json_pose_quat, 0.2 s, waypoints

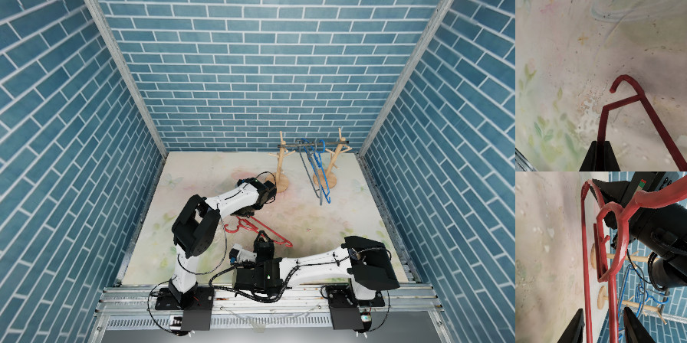R 173 33 151, 94 5 -33, 33 -4 94, 33. L 309 147 105, 28 51 -81, 18 -86 -48, 7. Camera -124 65 892, 63 -2 -77, -2 -100 2
{"right": {"position": [0.173, 0.033, 0.151], "rotation": [0.388, 0.576, 0.576, 0.431], "gripper": 0.033}, "left": {"position": [0.309, 0.147, 0.105], "rotation": [0.259, -0.951, -0.052, -0.160], "gripper": 0.007}}

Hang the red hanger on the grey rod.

{"right": {"position": [0.179, 0.036, 0.157], "rotation": [0.364, 0.584, 0.574, 0.444], "gripper": 0.034}, "left": {"position": [0.309, 0.147, 0.106], "rotation": [0.257, -0.952, -0.051, -0.159], "gripper": 0.000}}
